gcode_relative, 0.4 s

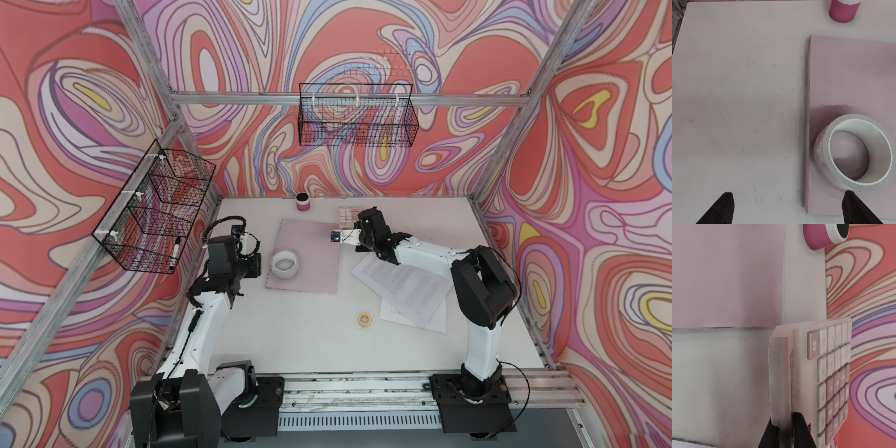R 461 -11 124, 73 31 -62, 66 -5 75, 9. L 329 324 166, 74 0 -67, -1 -100 0, 64. Camera -115 72 873, 63 -2 -78, -2 -100 1

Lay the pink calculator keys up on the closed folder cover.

T1 G91 G1 X4.8 Y53.3 Z-2.2 A0.1 B-0.2 C16.3 S0.0
T2 G91 G1 X0.0 Y0.0 Z0.0 A0.0 B0.0 C0.0 S64.2
